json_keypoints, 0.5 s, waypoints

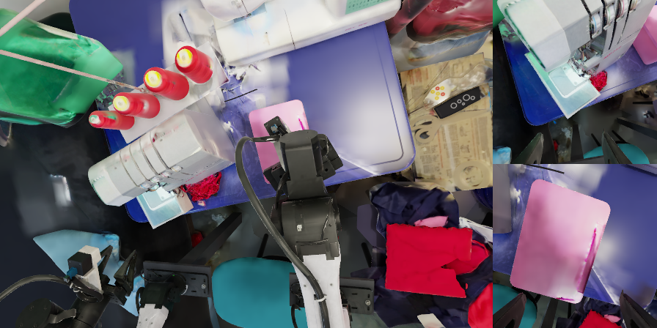R 400 -155 193, 29 15 -95, 49 -87 1, 91. L 197 223 280, 61 -9 -79, -14 -99 0, 55. Camera 449 -199 839, -10 24 -97, -3 -97 -24
{"right": {"points": [365.0, -172.3, 306.3, 372.2, -106.2, 191.9, 426.9, -203.0, 193.6]}, "left": {"points": [123.7, 233.5, 374.5, 191.5, 186.1, 280.0, 202.1, 260.1, 280.0]}}

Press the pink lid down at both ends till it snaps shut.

{"right": {"points": [318.5, -211.6, 325.8, 329.1, -142.7, 213.2, 382.3, -241.0, 213.6]}, "left": {"points": [126.7, 233.6, 373.5, 193.3, 186.5, 278.0, 203.7, 260.4, 277.9]}}
